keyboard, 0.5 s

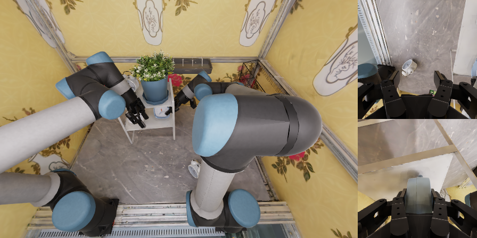R -62 582 558, -70 69 -18, 2 -23 -97, 37. L -156 473 389, 42 88 -23, 0 25 97, 59. Camera 799, 0 76 65, 100 -1 0

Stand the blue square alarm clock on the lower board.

R> a2 f3 x37
